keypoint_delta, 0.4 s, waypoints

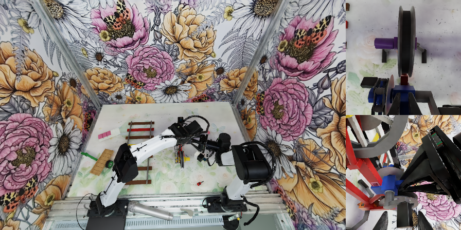R 107 738 412, -94 7 33, -1 -99 17, 37. L 43 735 427, -2 86 51, 100 0 3, 10. Camera 885, 0 77 63, 100 0 0

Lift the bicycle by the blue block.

R497499506501496502502505501 L500500500490500500510500500
